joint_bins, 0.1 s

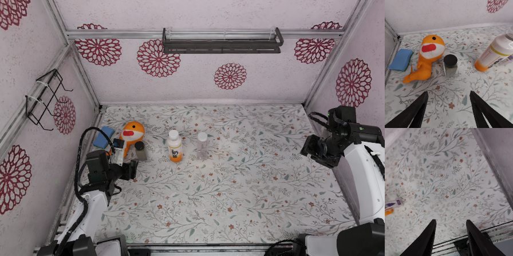R joints -11 78 82 -75 -3 20, 277 -351 230, 36 -2 -93, -47 -86 -17, 52. L joints 12 64 30 -5 20 15, 323 314 129, 80 -19 -57, -22 -97 1, 72. Camera -130 59 878, 64 0 -77, -1 -100 0

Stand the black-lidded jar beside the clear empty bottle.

128 128 128 128 128 128 148 122 133 126 138 119 121 201
